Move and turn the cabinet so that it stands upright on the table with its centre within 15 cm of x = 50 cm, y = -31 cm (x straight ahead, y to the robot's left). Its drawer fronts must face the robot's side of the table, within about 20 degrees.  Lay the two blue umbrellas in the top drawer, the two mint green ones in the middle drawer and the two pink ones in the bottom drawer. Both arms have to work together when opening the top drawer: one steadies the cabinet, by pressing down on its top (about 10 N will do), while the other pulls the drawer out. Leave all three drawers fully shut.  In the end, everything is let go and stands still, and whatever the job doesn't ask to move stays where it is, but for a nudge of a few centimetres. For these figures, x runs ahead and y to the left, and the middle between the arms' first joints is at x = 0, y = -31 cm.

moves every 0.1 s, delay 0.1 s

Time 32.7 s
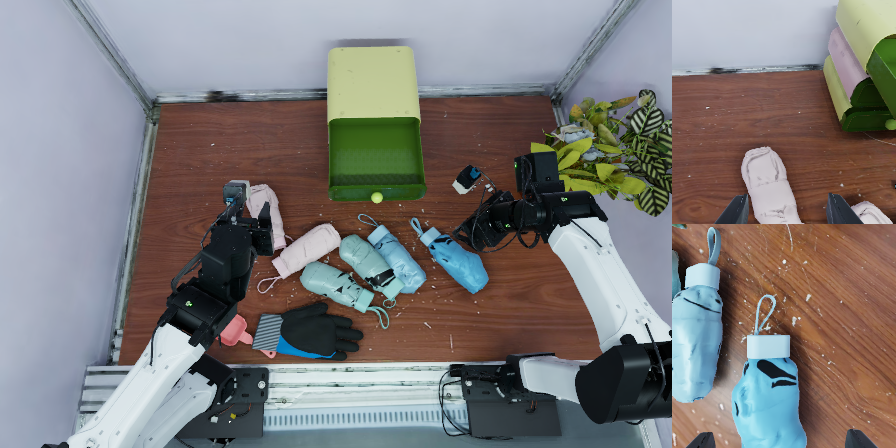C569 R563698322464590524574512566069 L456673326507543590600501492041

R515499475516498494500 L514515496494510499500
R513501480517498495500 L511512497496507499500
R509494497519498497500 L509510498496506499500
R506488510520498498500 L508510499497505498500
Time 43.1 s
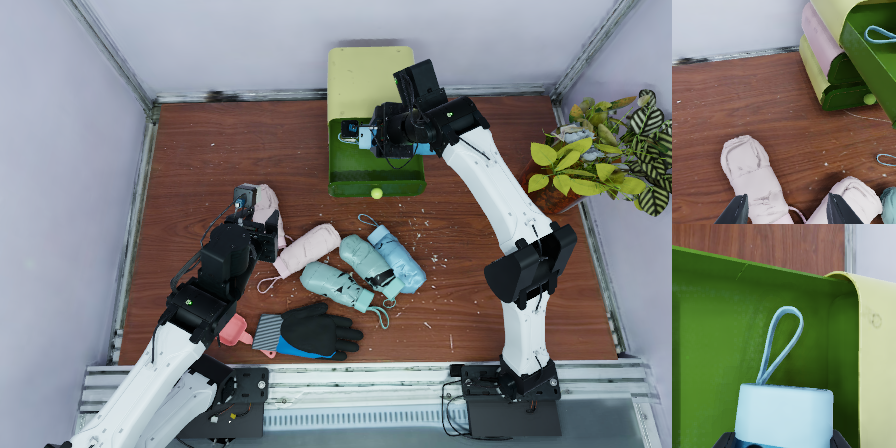C569 R513680368455580539499455590049 L459678325517548586598500481041

R501524494494501499522
R502519492495502499500
R502510495497502500500
R502502496
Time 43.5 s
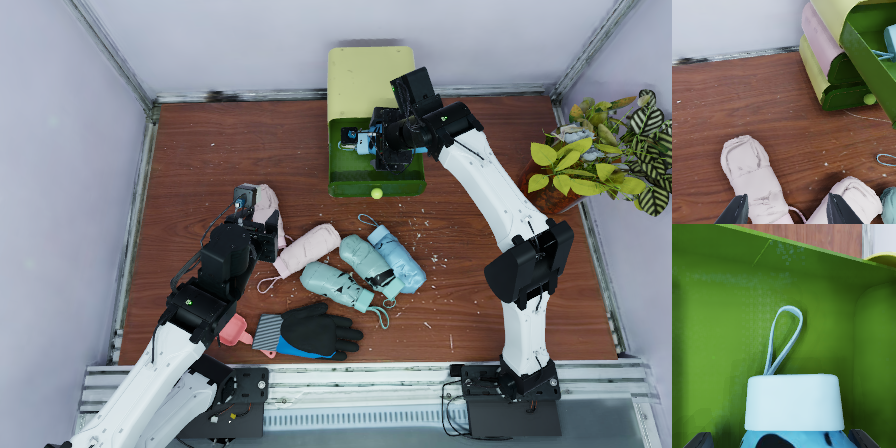C569 R513686367457582537498458591071 L459678325517548586598500481041

R506493492
R511487489497502500500
R519472481497502500500
R527460475496502500500
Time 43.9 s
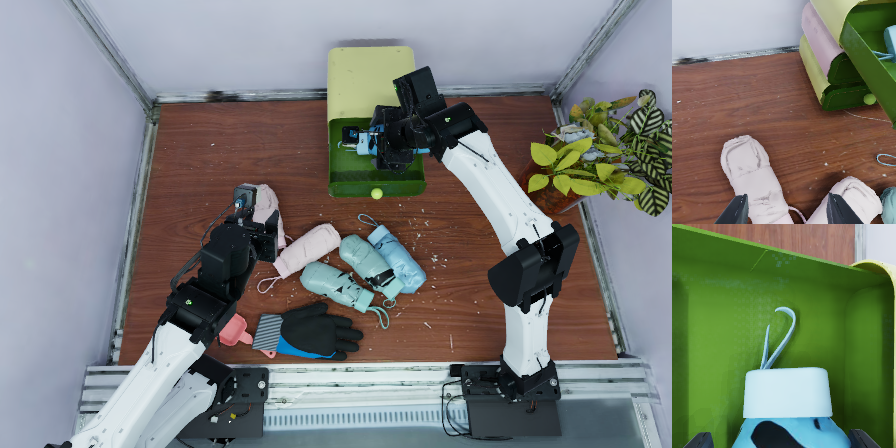C569 R514683366456581538498457590071 L459678325517548586598500481041

R525455472497503500500
R521457471498504500500
R503469459500512500500
R489479450501521501500
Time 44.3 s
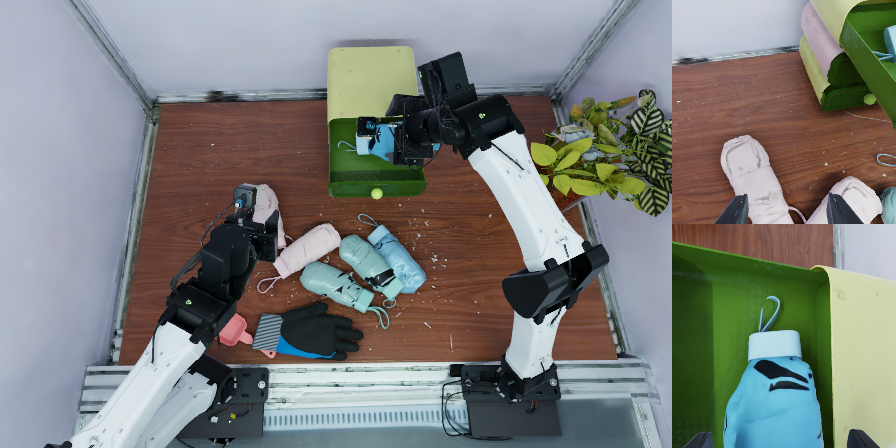C569 R520665359455579543503453588071 L459678325517548586598500481041

R479491440502530504500
R478494444506537509500
R493508451506542512500
R504519457505545514500
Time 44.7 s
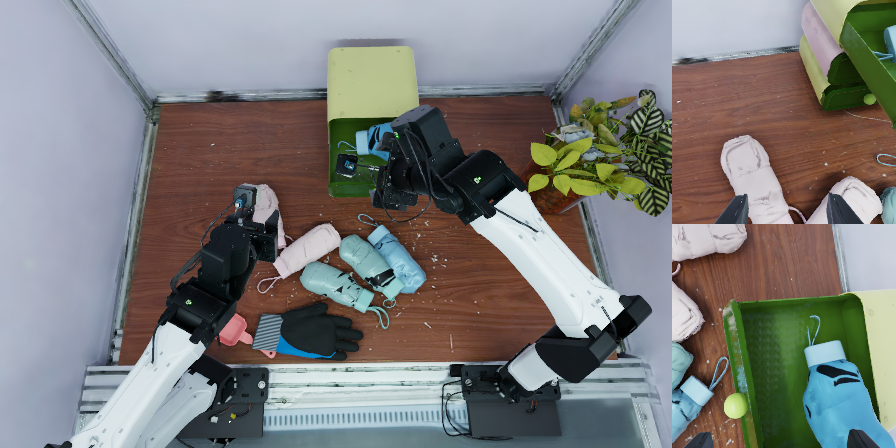C569 R511663333462576553523452585071 L459678325517548586598500481041

R520534463501544514500
R529543466498542515500
R538552472494538516500
R541555475491533517500
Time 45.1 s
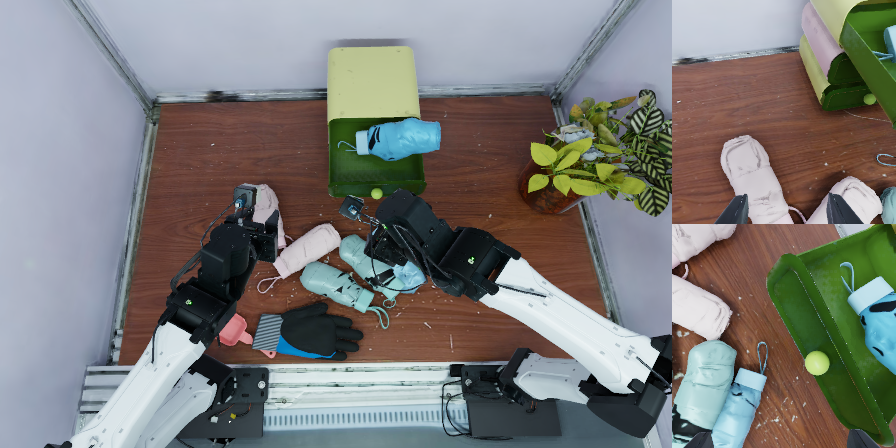C569 R518677316474575561555460573071 L459678325517548586598500481041

R540558476489529519500
R537559476487526521500
R530556477487522522500
R524551479487519522500
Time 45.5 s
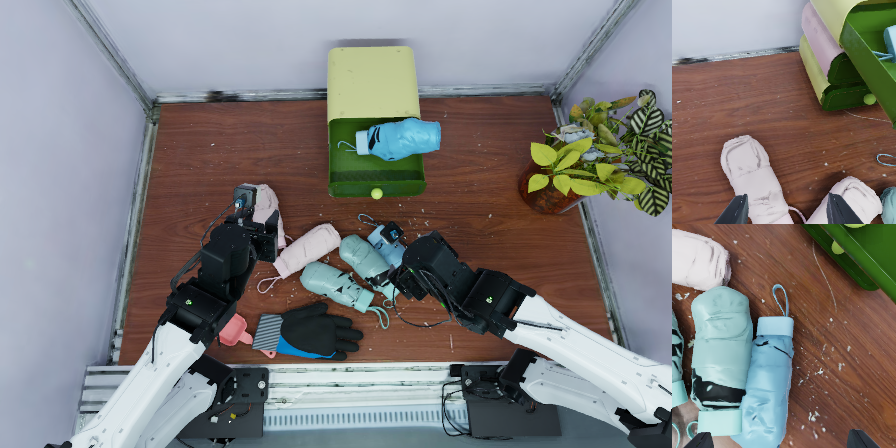C569 R532696306475579556576480562071 L459678325517548586598500481041

R513537485491514519500
R506526490493510515500
R500513498496507509500
R499507501498505505500
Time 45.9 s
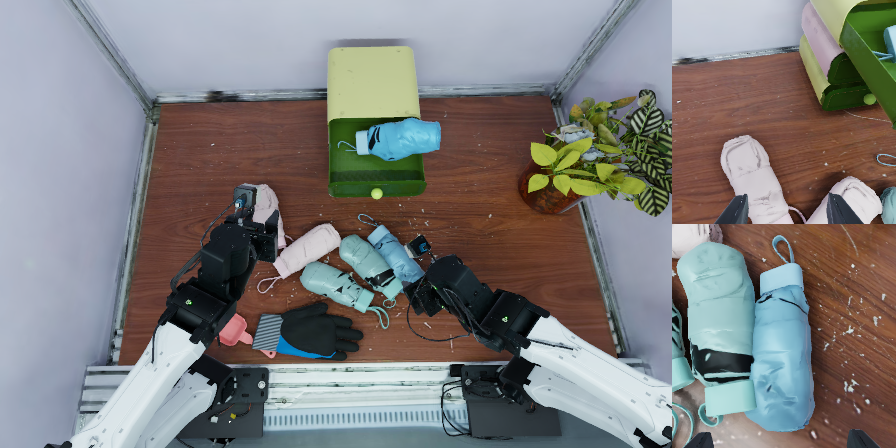C569 R536705300468579552583497555071 L459678325517548586598500481041

R501506502499504502500
R503507502499504500500
R504508501498503499500
R505509501498503499500
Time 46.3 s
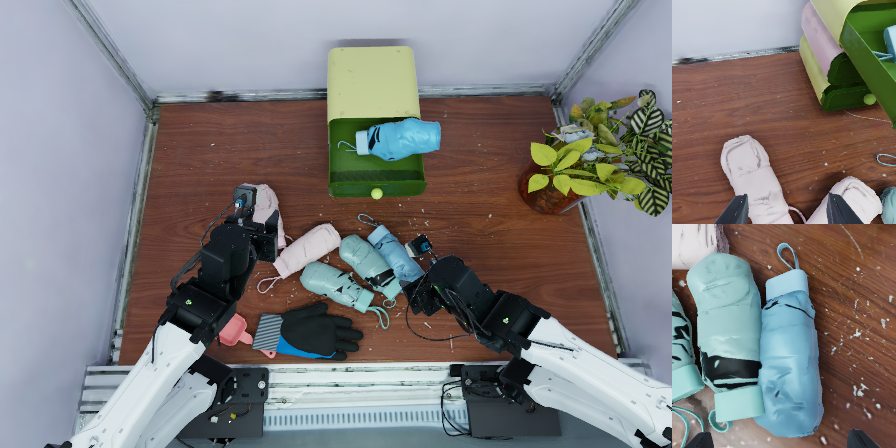C569 R535705301466578553584500554071 L459678325517548586598500481041

R504508501498503499500
R503507500
R501504500
R501502500
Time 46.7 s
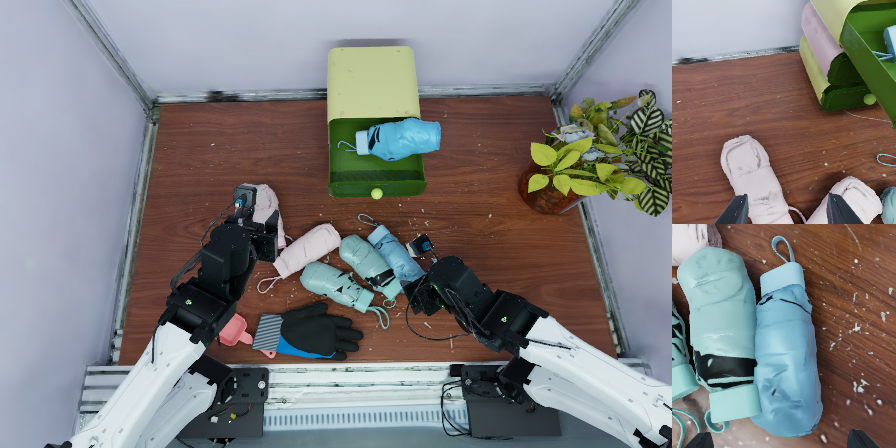C569 R536707301468579552585500552071 L459678325517548586598500481041

hold
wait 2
R500504504501500499493 L506497503500503502500
R499507508501499499493 L512494507500507504500
R494521519501498499495 L527486516501517508505
